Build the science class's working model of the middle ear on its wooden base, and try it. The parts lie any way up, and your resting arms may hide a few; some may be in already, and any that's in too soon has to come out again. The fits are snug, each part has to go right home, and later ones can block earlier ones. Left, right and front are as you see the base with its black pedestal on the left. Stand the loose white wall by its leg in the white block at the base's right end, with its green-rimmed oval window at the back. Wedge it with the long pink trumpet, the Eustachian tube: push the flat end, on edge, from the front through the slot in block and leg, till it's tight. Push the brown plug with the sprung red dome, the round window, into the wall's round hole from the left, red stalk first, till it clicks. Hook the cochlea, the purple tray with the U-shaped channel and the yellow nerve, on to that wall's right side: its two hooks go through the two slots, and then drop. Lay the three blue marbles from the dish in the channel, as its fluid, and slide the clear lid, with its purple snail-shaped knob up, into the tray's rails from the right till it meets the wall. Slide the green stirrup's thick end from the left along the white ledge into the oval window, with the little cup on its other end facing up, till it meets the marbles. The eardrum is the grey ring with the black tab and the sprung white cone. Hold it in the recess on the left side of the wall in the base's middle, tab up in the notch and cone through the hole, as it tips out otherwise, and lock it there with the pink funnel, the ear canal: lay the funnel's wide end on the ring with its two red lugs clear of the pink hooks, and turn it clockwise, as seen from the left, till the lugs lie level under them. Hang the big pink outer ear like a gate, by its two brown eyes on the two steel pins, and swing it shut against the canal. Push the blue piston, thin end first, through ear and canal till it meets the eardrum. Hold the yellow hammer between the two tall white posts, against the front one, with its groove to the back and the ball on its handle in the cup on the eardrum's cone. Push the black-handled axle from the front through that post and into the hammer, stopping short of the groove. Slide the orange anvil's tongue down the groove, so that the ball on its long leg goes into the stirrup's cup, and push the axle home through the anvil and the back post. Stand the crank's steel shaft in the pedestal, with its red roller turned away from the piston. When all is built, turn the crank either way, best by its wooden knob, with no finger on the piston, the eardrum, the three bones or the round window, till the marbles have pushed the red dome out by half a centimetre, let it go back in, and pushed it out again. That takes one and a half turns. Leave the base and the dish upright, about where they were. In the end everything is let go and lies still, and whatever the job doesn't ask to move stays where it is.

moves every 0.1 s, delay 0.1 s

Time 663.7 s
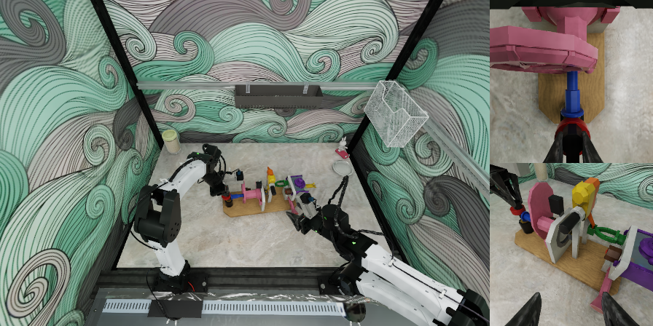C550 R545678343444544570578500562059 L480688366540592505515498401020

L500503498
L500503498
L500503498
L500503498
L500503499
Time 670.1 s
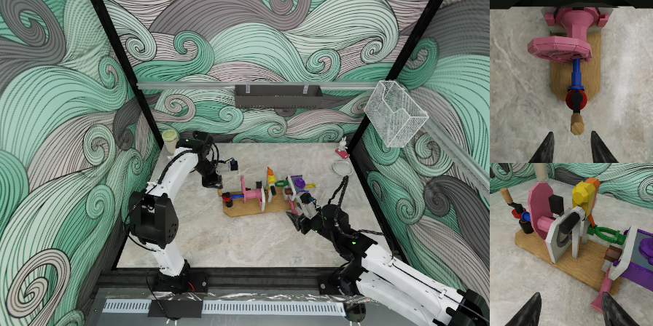C550 R545678343444544570578500562059 L473672366536593507516501401038

L488507495
L488508495
L488508494499501502500
L490507495
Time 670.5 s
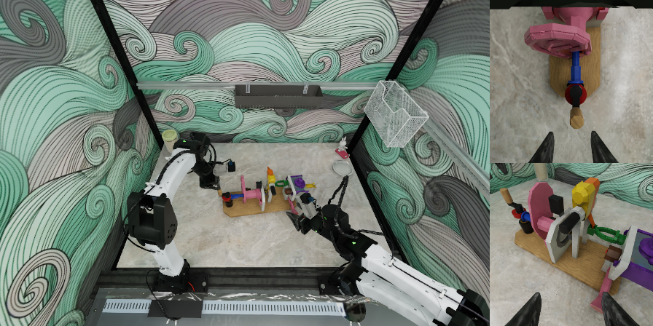C550 R545678343444544570578500562059 L471673366536593506515501401038

L493505496
L495504498
L495505498
L495505498
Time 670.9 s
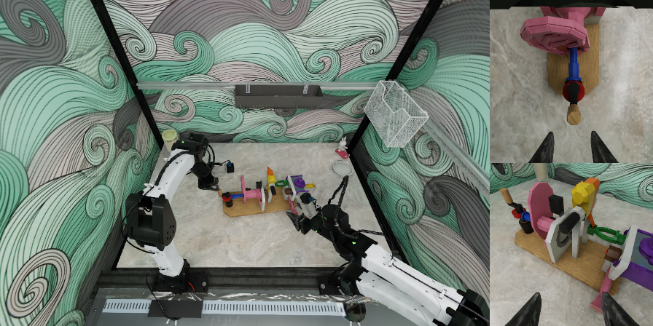C550 R545678343444544570578500562059 L470673365536593506515501401038

L495505498
L496504499
L497503499
L498502500
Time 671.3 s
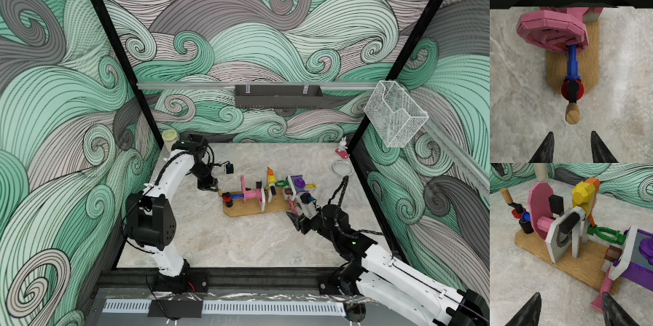C550 R545678343444544570578500562059 L469674364535593505515500401038

hold
hold
hold
hold
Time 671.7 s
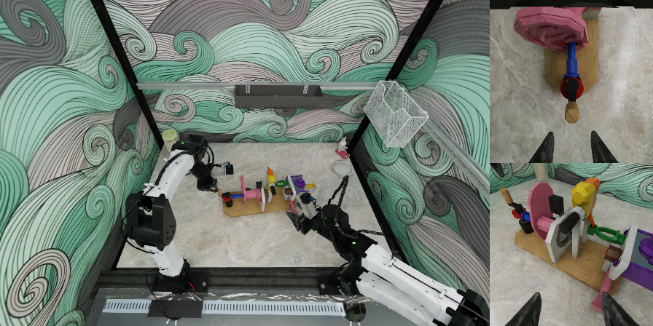C550 R545678343444544570578500562059 L469674364535594505514500401038

hold
L504506502
L507513504501500500500
L507512504
L508513503
L509512503
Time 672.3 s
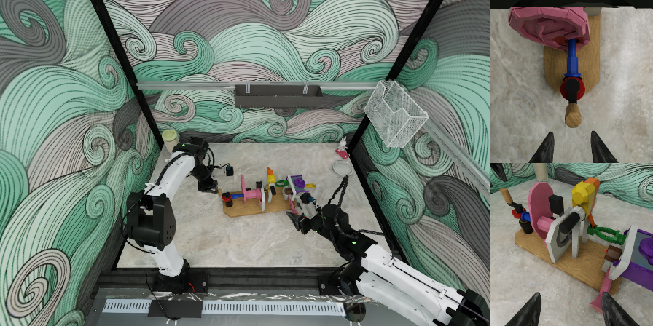C550 R545678343444544570578500562059 L469677365534594506514501401038

L510515500499500500500
L508510500
L508508502
L507509501
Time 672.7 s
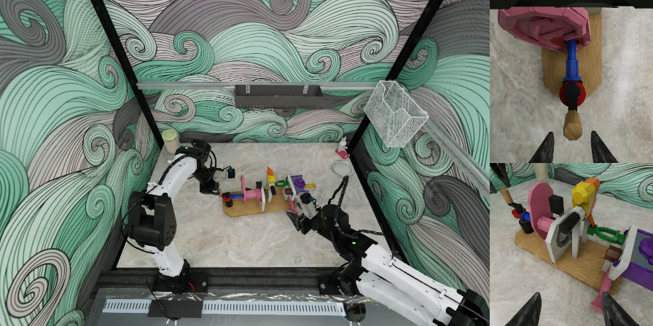C550 R545678343444544570578500562059 L470680365534594506514501401038

L508512500
L508513499
L508512500
L507509501
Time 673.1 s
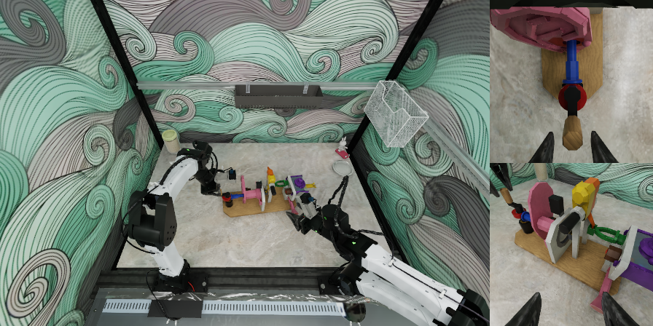C550 R545678343444544570578500562059 L471683364534594506513501401038

L506506501
L505505501
L505505500
L505505499
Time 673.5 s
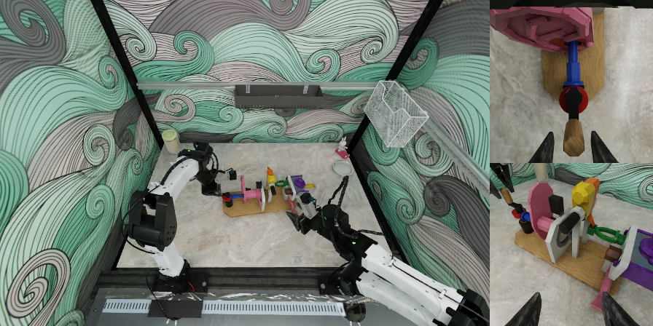C550 R545678343444544570578500562059 L471683365534594507514502401038

L504505499
L502505499
L501504500
L500504500
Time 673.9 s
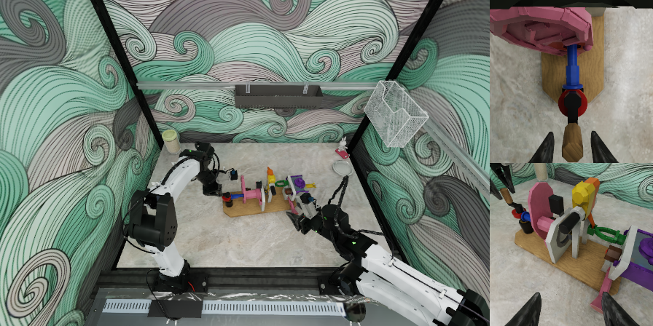C550 R545678343444544570578500562059 L472684365534594506514501401038

L500502500
hold
hold
hold
L500500500499500500462
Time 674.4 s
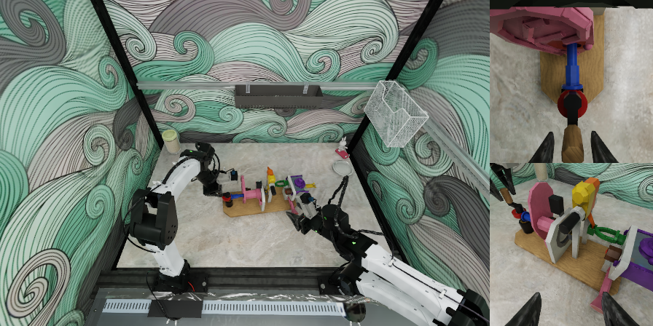C550 R545678343444544570578500562059 L472685365534594505515500401038

L500500500499500500462
L500499500500500500483
L500499501500500500483
L500499501500500500483
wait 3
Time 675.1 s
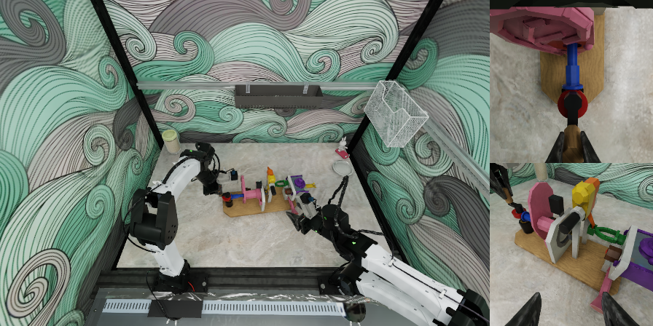C550 R545678343444544570578500562059 L472685365534594505515500401017

hold
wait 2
L500499508
L500499515
L505499520
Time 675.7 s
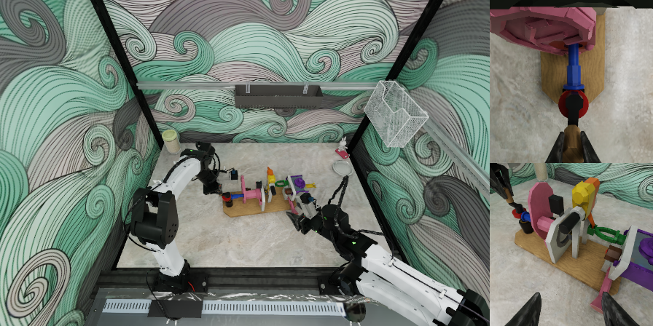C550 R545678343444544570578500562059 L473685367534594505515500401017

L510499519
L514499515
L516499513
L520499509
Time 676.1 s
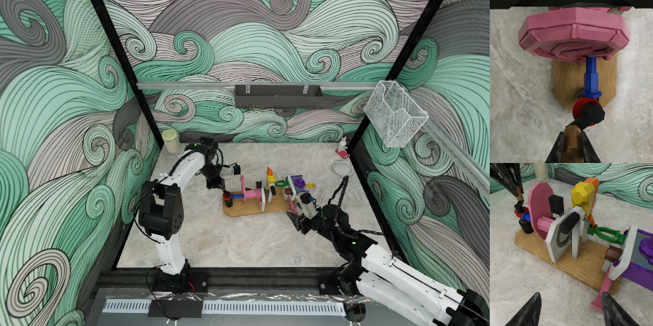C550 R545678343444544570578500562059 L476685372534594505514500401017

L522499506
L523499500
L524499496
L522499491
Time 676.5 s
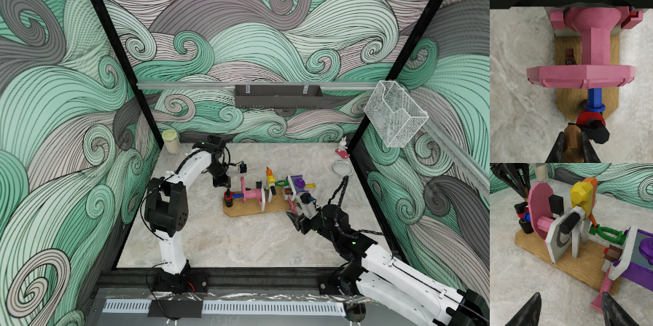C550 R545678343444544570578500562059 L482685374534594505514500401017

L520499487
L516500482
L511500478
L506500475
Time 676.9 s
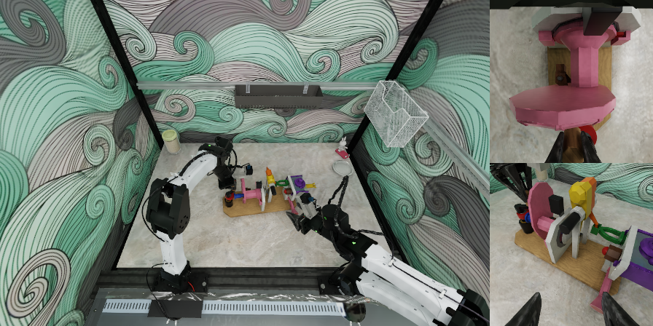C550 R545678343444544570578500562059 L488685370534594505514500401017

L504500473
L497500473
L490500475
L484500480
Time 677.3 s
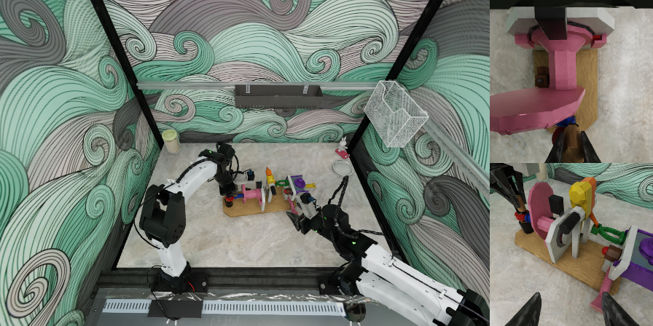C550 R545678343444544570578500562059 L488685363534594504514499401017

L480500484
L478500488
L475500491
L474500497
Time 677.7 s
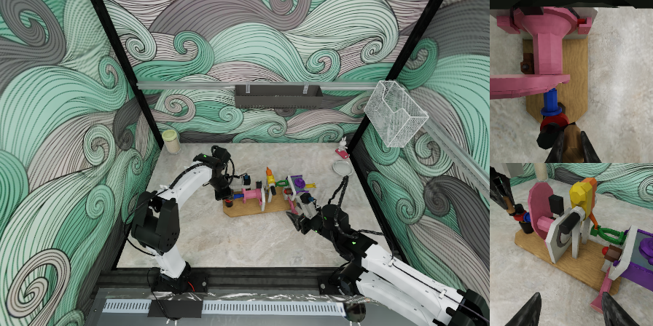C550 R545678343444544570578500562059 L483685358534594504515498401017

L473501502
L476501508
L479501513
L486500517502502499490
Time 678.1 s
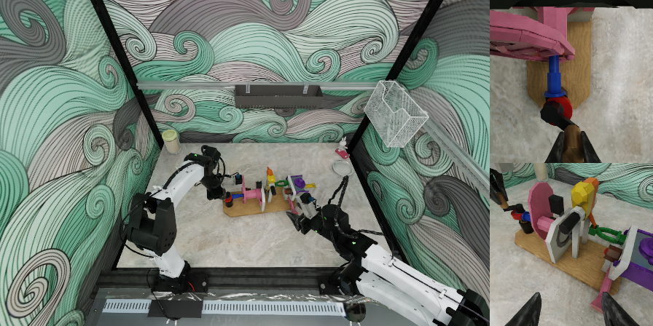C550 R545678343444544570578500562059 L476685359533594504516498401017

L490500520502503499490
L496499521501503499490
L500499521501503499490
L507499519
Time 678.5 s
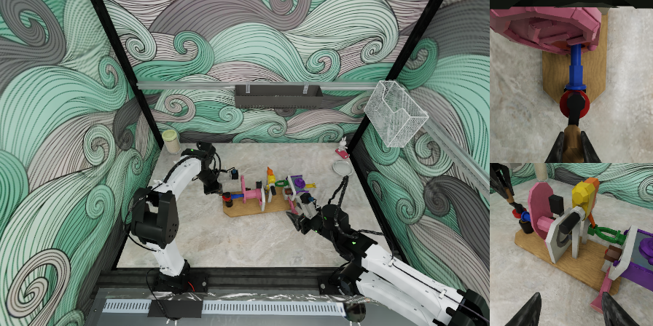C550 R545678343444544570578500562059 L473685368533594505516500401017

L511499517
L515499513
L517499512
L520499508
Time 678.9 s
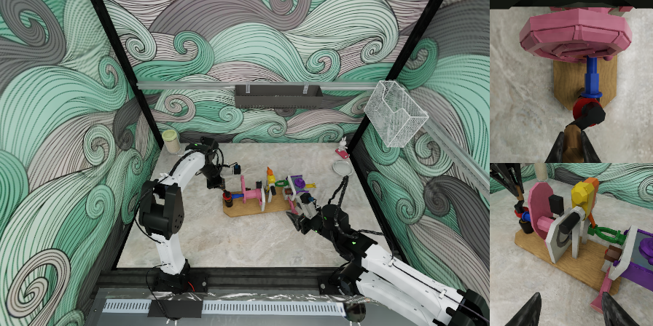C550 R545678343444544570578500562059 L476685372534594505514500401017

L522499505
L523499500
L524499496
L517499496
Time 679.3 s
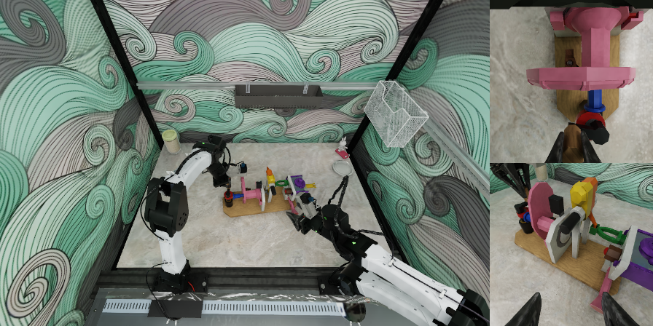C550 R545678343444544570578500562059 L483685373534594505513500401017

L513499493
L511499491
L511499489
L509499489
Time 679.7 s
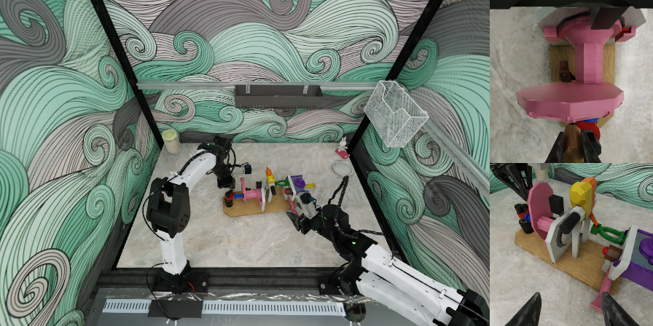C550 R545678343444544570578500562059 L486685372534594504514499401017

L506500489
L505499488
L505500487
L506500485
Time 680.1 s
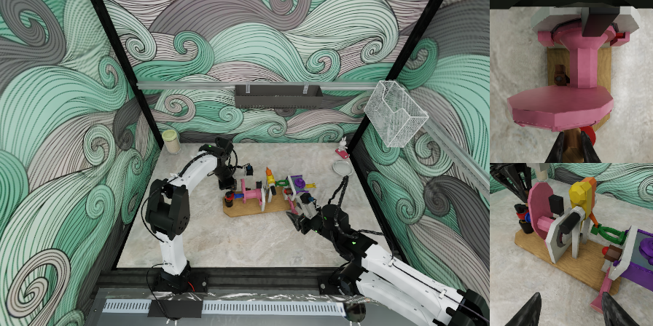C550 R545678343444544570578500562059 L487685370534594505515500401017

L506500484
L505500486
L503500489
L502500492
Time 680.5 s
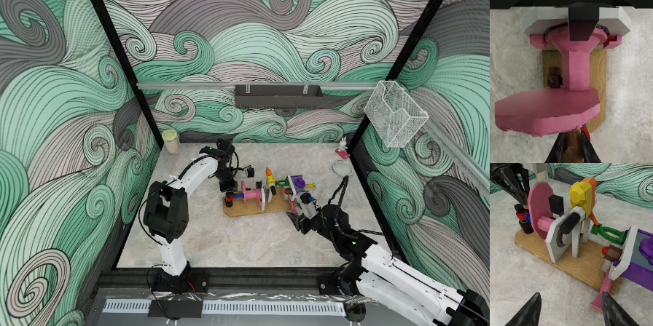C550 R545678343444544570578500562059 L488685368534594505515500401017

L502500492
L502500492
L502500492
L501500494
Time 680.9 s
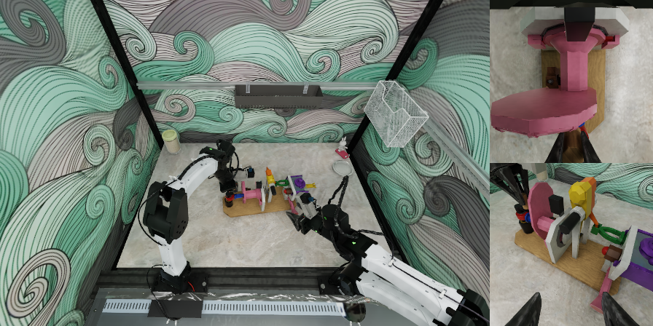C550 R545678343444544570578500562059 L489685367534594505515500401017

L500500498
hold
hold
hold
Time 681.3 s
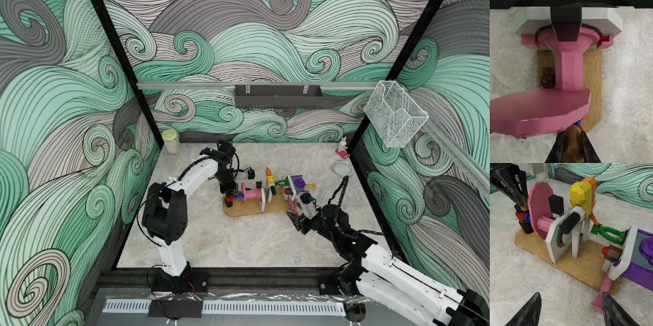C550 R545678343444544570578500562059 L489685366534594505514500401017

L499500493
L498500486
L493500483
L489500485
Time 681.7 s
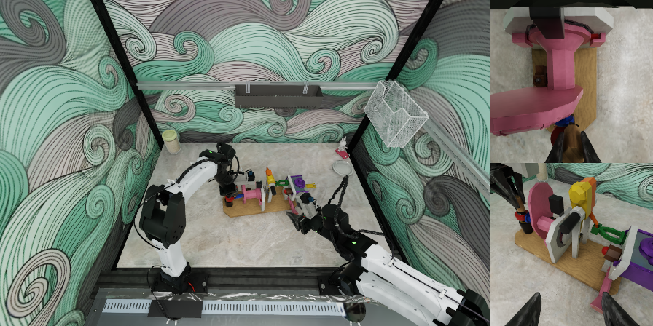C550 R545678343444544570578500562059 L488685362533594505514500401017

L486500489
L482500490
L479499493
L476499496
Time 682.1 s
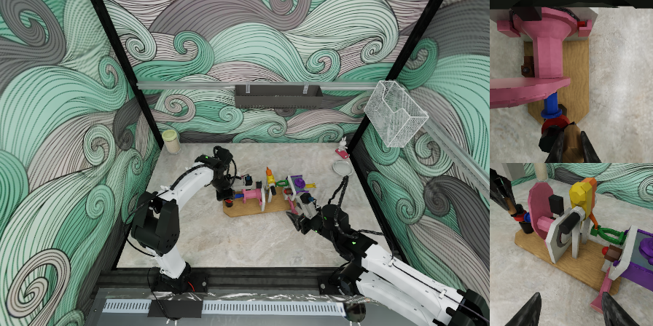C550 R545678343444544570578500562059 L484685358533594506514501401017

L475499501
L475500505
L482500505
L485500508
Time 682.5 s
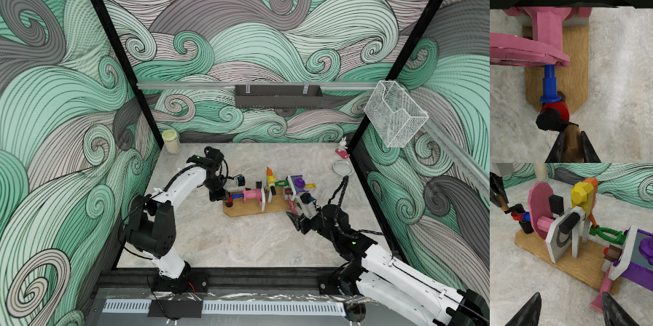C550 R545678343444544570578500562059 L478685358533594505516500401017

L487500510
L487499512
L490499511
L493499512
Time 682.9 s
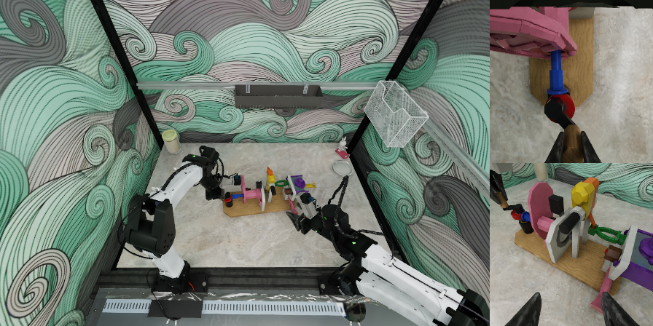C550 R545678343444544570578500562059 L475685360533594506515501401017

L494499512
L494499514
L494499515
L495499515
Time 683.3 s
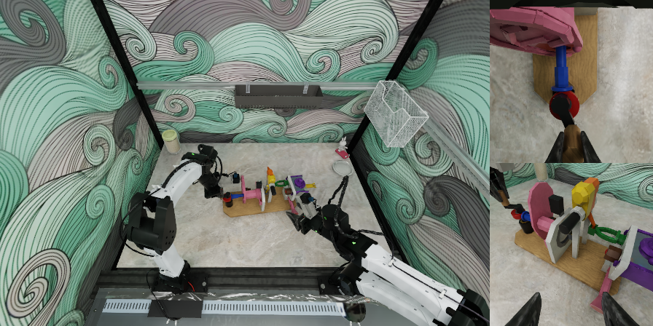C550 R545678343444544570578500562059 L474685362532595505515501401017

L496499512
L497500509
L497500507
L498500507
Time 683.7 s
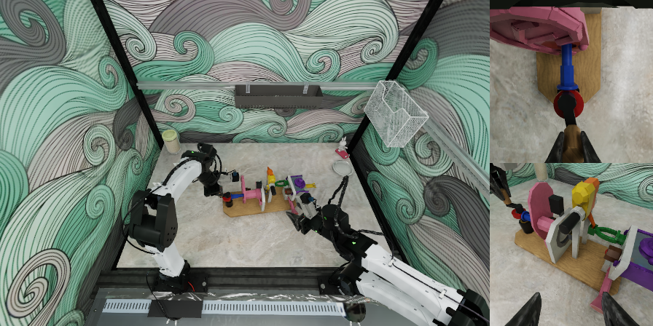C550 R545678343444544570578500562059 L473685363532595505515500401017

L498500507
L498500507
L498500506
L499499503
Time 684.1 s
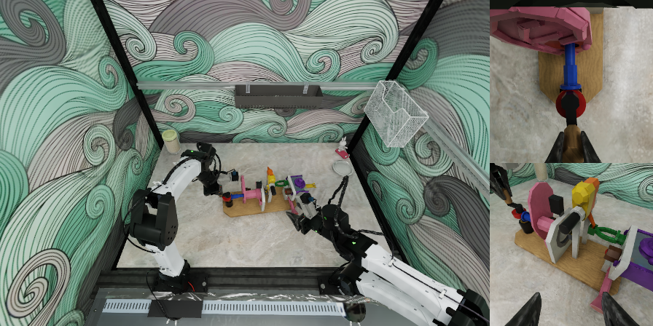C550 R545678343444544570578500562059 L473685364533594505514500401017

hold
hold
hold
hold
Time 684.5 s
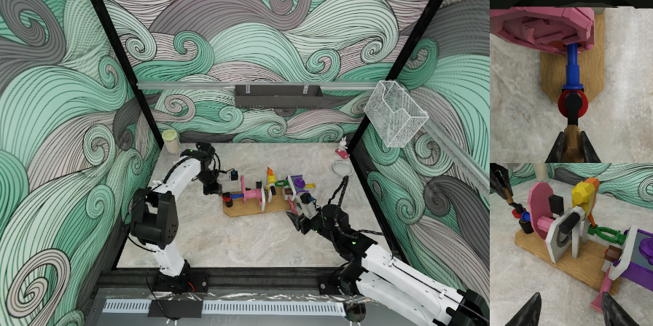C550 R545678343444544570578500562059 L472685365534594505514500401017

L500500500
hold
L500500500500500500516
L500500500500500500516
L500500500500500500514
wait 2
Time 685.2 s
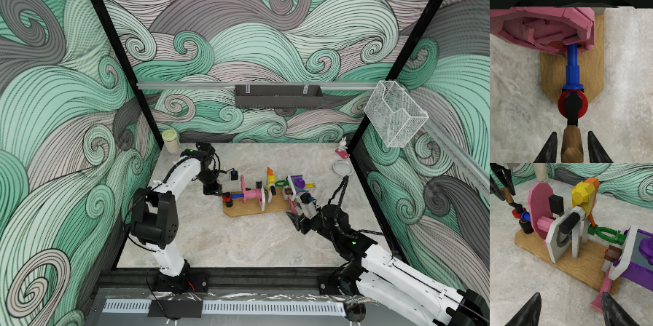C550 R545678343444544570578500562059 L473685365534594505514500401032

hold
L497495498
L495490496499500501500
L493483496
L492478495
L490473496
L488468495500500500500
